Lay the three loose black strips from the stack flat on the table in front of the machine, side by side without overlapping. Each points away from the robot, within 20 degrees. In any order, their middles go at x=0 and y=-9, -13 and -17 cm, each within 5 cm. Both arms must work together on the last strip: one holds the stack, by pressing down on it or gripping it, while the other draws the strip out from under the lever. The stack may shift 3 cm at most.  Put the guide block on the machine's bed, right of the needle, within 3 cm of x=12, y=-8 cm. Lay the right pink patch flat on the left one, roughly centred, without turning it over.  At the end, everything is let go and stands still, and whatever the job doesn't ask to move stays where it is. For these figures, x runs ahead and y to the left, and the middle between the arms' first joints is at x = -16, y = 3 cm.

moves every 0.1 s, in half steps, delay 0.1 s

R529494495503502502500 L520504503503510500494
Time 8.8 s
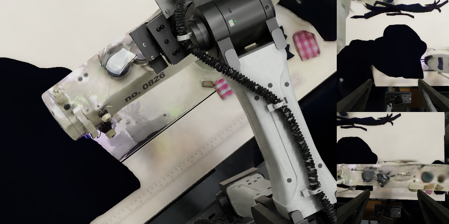C575 R498681334470588536578501562094 L416681271474589537579498561094

R557488489505506507500 L538510507504520501494
R580482482508508509500 L554514509509528502500
R555476472509500512500 L550500511512526504500
R548480464510494510500 L553494513515530507494
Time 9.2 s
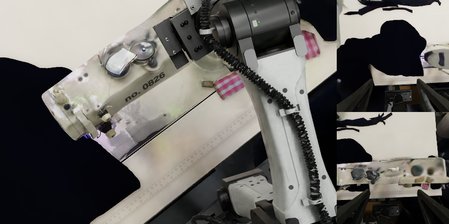C575 R509680335473587541584500555094 L420685270478590537583497556089

R551492464509492512500 L555496517518532506494
R567498463509496512500 L565506518516538505500
R539494467508492509500 L549500515515530504500
R522506484508484509500 L547498514516530505494
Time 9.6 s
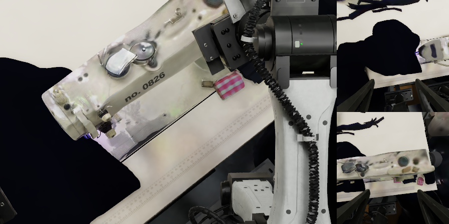C575 R522679333474584547587500549094 L428686271482589543589496545084

R522524502507480508500 L552504515518532504494
R541538519505484509500 L563510514518538504500
R525522520509484507500 L551500512518532504500
R518522532511480509500 L549500513518532504494
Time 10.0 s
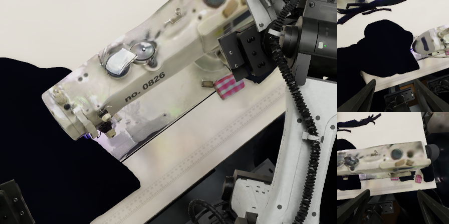C575 R530684332472584546587501550094 L435689271487587548594495534078

R522530537509480507500 L553506513518534504494
R537542544509482507500 L563514511518538504500
R524532537509486507500 L551504509518530504500
R525532533512484507500 L549504513519530505493
